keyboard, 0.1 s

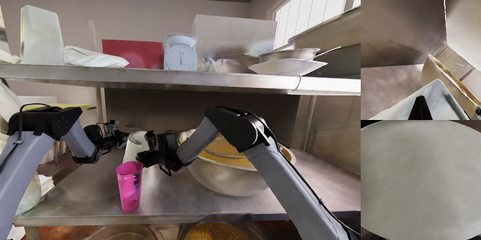R -159 294 594, -67 27 70, 72 0 69, 86. L -250 227 675, 80 -11 59, 39 -66 -65, 0. Camera 391, 0 19 98, 100 -3 0

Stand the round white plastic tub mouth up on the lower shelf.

R> d2 f1 s1 L> d2 r1 s2
